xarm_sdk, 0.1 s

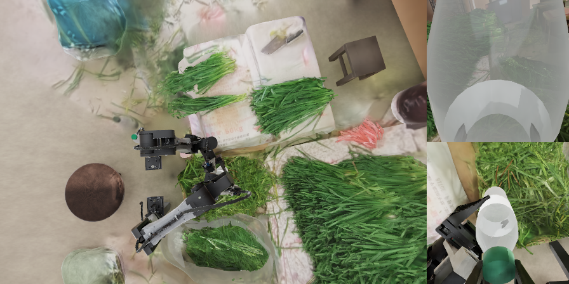R 317 8 497, 20 10 -98, -23 -96 -14, 29. L 342 25 374, 40 -90 -18, -91 -36 -21, 61. Camera 305 109 1439, 2 7 -100, 100 -7 1
right.set_servo_cartesian([317.2, 7.5, 497.0, -171.7, -9.6, -14.6])
right.set_gripper_position(269)
left.set_servo_cartesian([341.7, 25.4, 374.0, -130.3, -74.0, -116.9])
left.set_gripper_position(554)

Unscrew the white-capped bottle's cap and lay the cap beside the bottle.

right.set_servo_cartesian([317.1, 7.9, 495.8, -179.0, -12.7, 20.4])
right.set_gripper_position(0)
left.set_servo_cartesian([341.6, 25.5, 374.7, -129.3, -73.9, -117.9])
left.set_gripper_position(191)
